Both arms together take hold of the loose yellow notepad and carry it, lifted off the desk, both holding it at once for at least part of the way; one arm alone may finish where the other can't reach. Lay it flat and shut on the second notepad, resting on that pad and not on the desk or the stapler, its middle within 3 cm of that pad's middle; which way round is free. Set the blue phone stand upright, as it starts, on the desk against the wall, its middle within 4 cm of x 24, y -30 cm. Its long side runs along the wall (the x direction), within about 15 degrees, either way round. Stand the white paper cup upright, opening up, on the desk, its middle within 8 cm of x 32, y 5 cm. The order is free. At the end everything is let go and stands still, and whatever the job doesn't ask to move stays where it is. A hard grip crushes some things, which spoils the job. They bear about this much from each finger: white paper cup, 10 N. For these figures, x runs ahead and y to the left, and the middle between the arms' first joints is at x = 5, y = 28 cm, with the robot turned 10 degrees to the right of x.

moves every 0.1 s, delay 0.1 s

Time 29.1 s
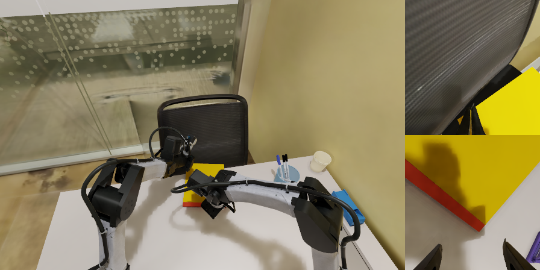C545 R515690345509592539568466565067 L489690402546561564582499442000

R497498495519482487500
R497498497519482487500
R497498497519482486500
R497498498519482486500
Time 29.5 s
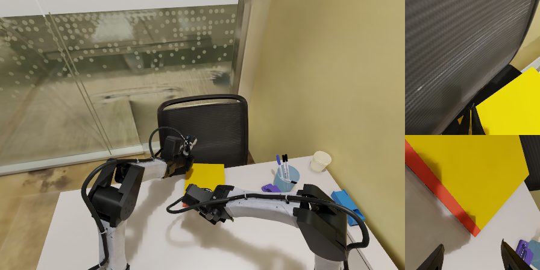C545 R512689345508582557553448567064 L489690402546561564582499442000

R497499498519482486500
R497499499519482485500
R498500499518482484500
R498500499518482483500 L497510496
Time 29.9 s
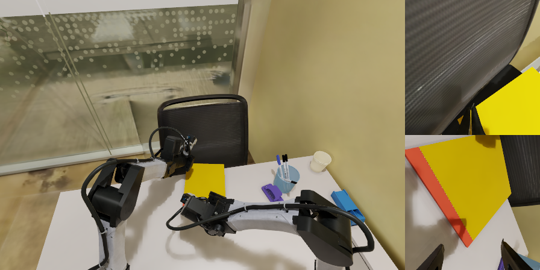C545 R509688346502568573537432563064 L489690402546561564582499442000

R498501499518482483500 L495519493
R499501498517483483500 L492530488
R501502496515485482500 L490540483495500502500
R502503495512488484500 L491537484494500502500
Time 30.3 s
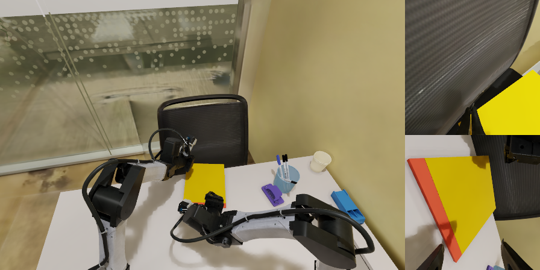C545 R506688347494553585522418553063 L489691402547558567582500442000

R501503494510489485500 L493532487495500502500
R500504494509489487500 L494527490496500502500
R499505494508490488500 L494526490496500502500
R500507493506492488500 L494524490496500502500
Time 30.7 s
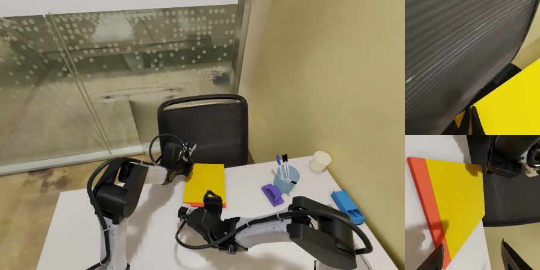C545 R505686348489543590511411544063 L489697400547559566582500442000

R500509493505493489500 L494523490496500501500
R499510493506492490500 L495523491497500501500
R499512493506492490500 L494525491496500502500
R500515492505492488500 L494525490496500502500
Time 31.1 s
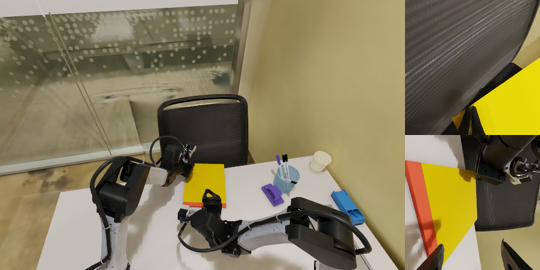C545 R504684349484536592506407537063 L489699400547558566582500442000

R501518492503494488500 L494521490496500502500
R502521491500496489500 L494518491496500502500
R502521491499497491500 L494517490496500502500
R502520492499498493500 L494517490496500502500
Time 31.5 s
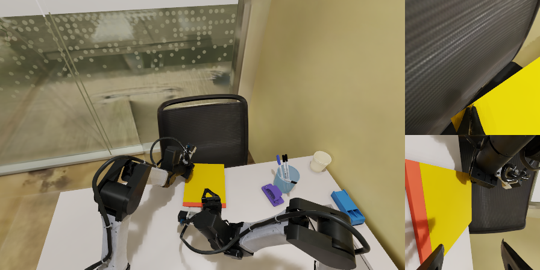C545 R503683349482533593500406533063 L489701400547558566582500442000

R502520492499498493500 L494518491496500502500
R501516493499498495500 L494517491496500502500
R501508496 L495517491496500502500
R500502499 L495516491496500502500
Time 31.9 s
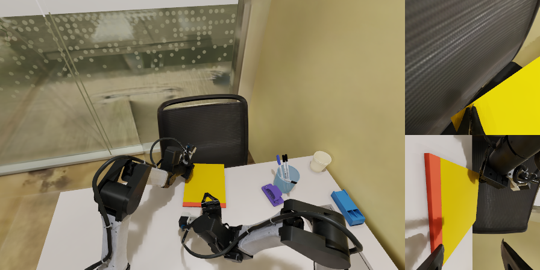C545 R504688347482535592494406534063 L489701400547558566582500442000

L495515492496500501500
L496513494496500501500
L498509496497500501500
L499505497
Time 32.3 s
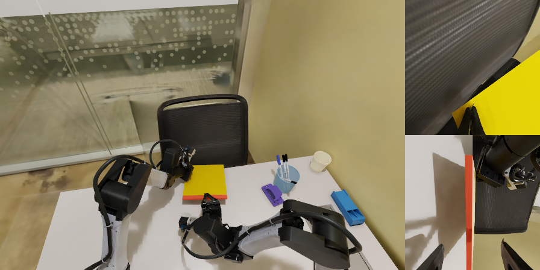C545 R504688347482535592494406534063 L488703399547560565582499442000

L499503498
L500503498
L500503499
L499503499
L500502499
L500503499
L500502499
L500502499
L500502499
L500502499
L500502499
L500502499
R498505513500499500492 L500502499
R496510525500498501492 L500502499
R495514532499497499500
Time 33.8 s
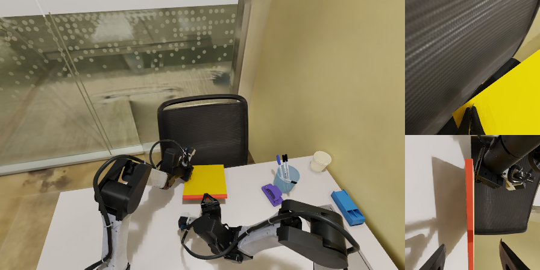C545 R503689348481533592495406533058 L487703399547560565582499442000

R494513536499497498500 L500502499
R489503525499497500491 L500502499
R487495514500497502491 L500502499
R488491508500497503482 L500502499
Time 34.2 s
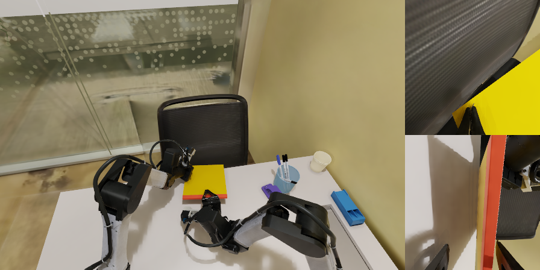C545 R504695356482536592492407535050 L487703399547560565582499442000

R490492507500498503482 L500502499
R491492507501499503482 L500502499
R492491507501499503482
R495495505500499502483 L500502499
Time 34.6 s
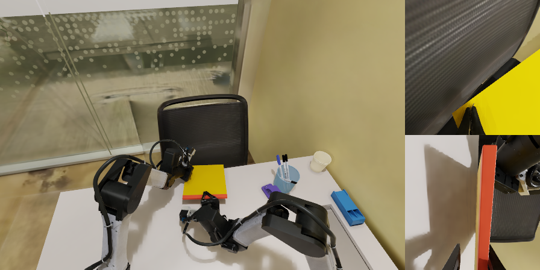C545 R503694356480535592493406534022 L487703399547560565582499442000

R497497504500499501487 L500502499
R499500502500500500490 L500502499
R499501501499500500492 L500502499
R500501500499500499495
